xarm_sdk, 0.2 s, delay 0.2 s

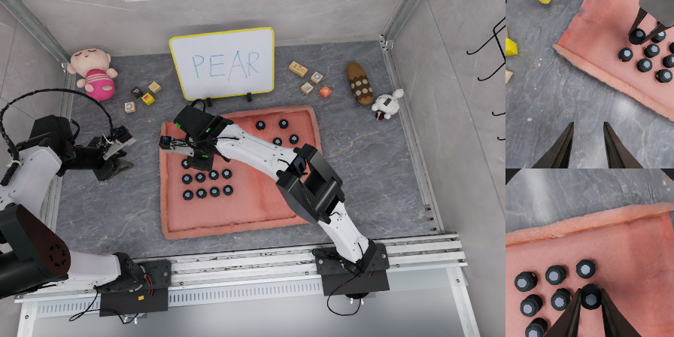R 318 123 43, 6 42 -90, 98 -17 -1, 28. L 317 314 81, 24 -43 -87, -86 -51 2, 42. Camera 26 -27 827, 30 -2 -95, -8 -100 0
right.set_servo_cartesian([318.0, 123.2, 43.3, -179.3, -25.3, 79.7])
right.set_gripper_position(254)
left.set_servo_cartesian([316.6, 314.3, 81.1, 178.8, -29.6, -58.5])
left.set_gripper_position(384)

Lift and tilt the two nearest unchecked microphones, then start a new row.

right.set_servo_cartesian([319.3, 118.9, 26.9, -179.1, -23.4, 79.7])
right.set_gripper_position(158)
left.set_servo_cartesian([316.5, 313.3, 79.2, 179.1, -29.3, -59.2])
left.set_gripper_position(387)
